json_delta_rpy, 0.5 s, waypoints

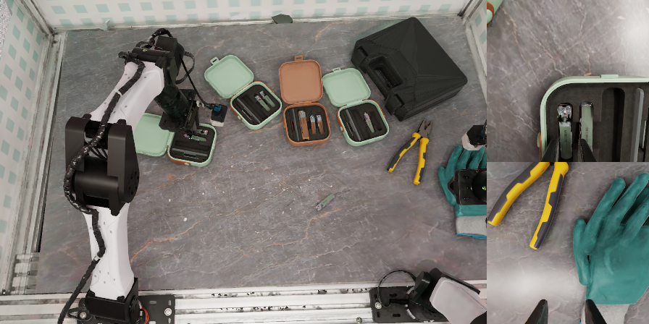R 222 -393 101, 34 0 -94, 0 -100 0, 30. L 413 171 32, -8 -27 -96, -97 25 1, 17. Camera -20 47 880, 37 1 -93, -3 -100 -2

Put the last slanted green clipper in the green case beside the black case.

{"right": {"position": {"x": -0.7, "y": 49.7, "z": -3.7}, "rotation": {"roll": 0.6, "pitch": 1.1, "yaw": -11.0}, "grip": 0.33}, "left": {"position": {"x": 0.3, "y": 1.8, "z": 48.2}, "rotation": {"roll": 0.0, "pitch": -0.6, "yaw": 1.0}}}
